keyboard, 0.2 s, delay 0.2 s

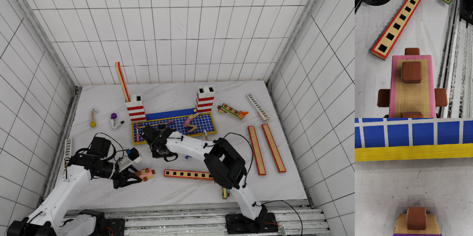R -63 910 410, -5 96 27, 99 2 12, 31. L -153 801 256, 77 64 0, 31 -37 -87, 31. Camera 933, 0 83 55, 100 0 0

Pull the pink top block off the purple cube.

R> a1 r1 z22 L> x31
